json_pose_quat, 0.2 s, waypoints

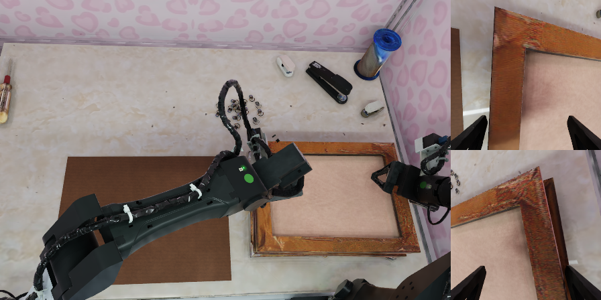R 256 -438 138, 44 21 -87, -23 -91 -34, 91. L 261 -166 128, 35 -37 -86, 4 -91 41, 91. Camera -8 11 863, 43 -10 -90, -4 -100 9
{"right": {"position": [0.256, -0.438, 0.138], "rotation": [0.144, -0.955, 0.154, -0.209], "gripper": 0.091}, "left": {"position": [0.261, -0.166, 0.128], "rotation": [0.204, 0.963, 0.055, 0.169], "gripper": 0.091}}

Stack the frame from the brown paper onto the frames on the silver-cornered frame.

{"right": {"position": [0.253, -0.405, 0.139], "rotation": [0.197, -0.945, 0.157, -0.208], "gripper": 0.090}, "left": {"position": [0.256, -0.187, 0.149], "rotation": [0.238, 0.954, 0.052, 0.173], "gripper": 0.090}}
